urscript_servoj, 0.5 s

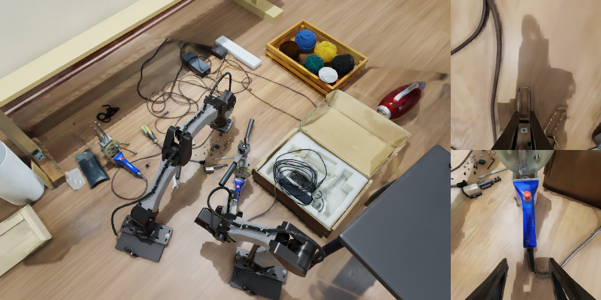R joints 77 66 27 -36 43 71, 153 -70 69, 70 3 -71, 2 -100 -3, 54. L joints -16 151 139 -67 -1 -6, 529 83 26, 19 -3 -98, -17 -98 0, 17. Camera -264 -190 1260, 48 16 -86, 29 -96 -1
servoj([1.3463, 1.1527, 0.4694, -0.6328, 0.7435, 1.2407]) # right
rq_move(107) # right
servoj([-0.2783, 2.6318, 2.4292, -1.1754, -0.0234, -0.1012]) # left
rq_move(209) # left

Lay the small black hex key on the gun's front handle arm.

rq_move(105) # right
servoj([-0.2797, 2.6016, 2.4013, -1.1666, -0.0248, -0.0919]) # left
rq_move(176) # left
